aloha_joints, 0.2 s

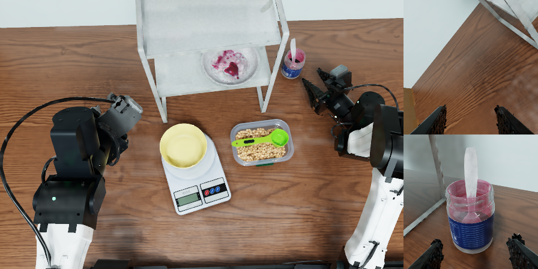R joints -11 138 57 75 -44 -4, 519 -245 68, 85 52 -9, 52 -85 -1, 45. L joints -3 57 55 -34 -5 49, 319 253 281, 81 8 -58, -41 -64 -65, 35. Camera 33 40 911, 36 3 -93, -1 -100 -3
[-0.047, 0.997, 0.960, -0.586, -0.096, 0.859, 0.39, -0.190, 2.415, 0.993, 1.304, -0.770, -0.077, 0.50]

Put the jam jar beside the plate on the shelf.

[-0.047, 0.997, 0.960, -0.586, -0.096, 0.859, 0.40, -0.159, 2.463, 1.065, 1.289, -0.739, -0.072, 0.96]
